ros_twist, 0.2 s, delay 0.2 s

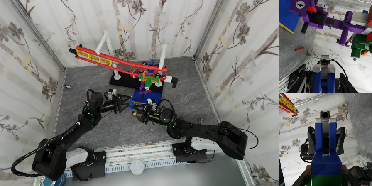R 192 4 232, 45 89 1, -23 13 -96, 51. L 257 36 220, 27 -94 -22, 23 -15 96, 54. Camera -129 -4 961, 50 -3 -86, -10 -99 -2

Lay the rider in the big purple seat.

right_twist: {linear: {x: 0.000, y: 0.000, z: 0.000}, angular: {x: 0.00, y: 0.00, z: 0.00}}
right_gripper: {position: 0.036}
left_twist: {linear: {x: -0.001, y: -0.002, z: 0.001}, angular: {x: 0.00, y: 0.00, z: 0.00}}
left_gripper: {position: 0.054}
